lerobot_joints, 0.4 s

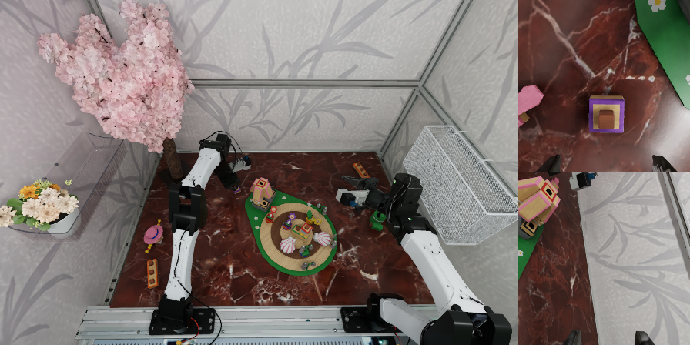R joints -4 62 47 -7 -41 -80, 341 -213 268, 74 62 -27, 46 -16 87, 36. L joints -11 139 131 -72 11 48, 498 175 67, 12 -22 -97, -86 -51 0, 58. Camera -128 68 882, 64 -1 -77, -1 -100 0
{"right_j1.pos": -3.5, "right_j2.pos": 61.9, "right_j3.pos": 47.3, "right_j4.pos": -6.9, "right_j5.pos": -41.5, "right_j6.pos": -79.8, "right_grip.pos": 39, "left_j1.pos": -11.4, "left_j2.pos": 139.5, "left_j3.pos": 131.3, "left_j4.pos": -72.0, "left_j5.pos": 10.7, "left_j6.pos": 47.8, "left_grip.pos": 62}

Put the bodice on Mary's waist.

{"right_j1.pos": -3.5, "right_j2.pos": 61.9, "right_j3.pos": 47.3, "right_j4.pos": -6.9, "right_j5.pos": -41.5, "right_j6.pos": -79.8, "right_grip.pos": 39, "left_j1.pos": -12.0, "left_j2.pos": 140.6, "left_j3.pos": 127.6, "left_j4.pos": -66.8, "left_j5.pos": 10.8, "left_j6.pos": 47.3, "left_grip.pos": 62}
